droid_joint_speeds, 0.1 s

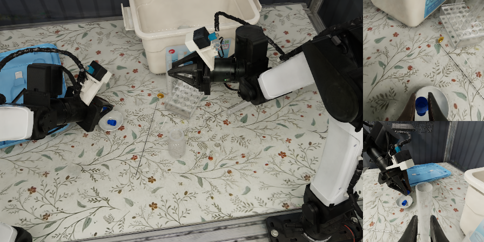R joints 16 107 46 48 -59 -12, 369 -48 150, 25 96 -11, 97 -25 0, 13. L joints -16 91 39 8 24 22, 349 129 65, 50 -58 -64, -75 -66 0, 14. Camera -141 8 711, 54 -8 -84, -14 -99 0

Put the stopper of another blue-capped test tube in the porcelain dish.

[-0.01, 0.09, -0.03, 0.05, -0.08, -0.03, 1.00, -0.02, 0.22, -0.14, 0.43, -0.02, 0.05, 0.92]
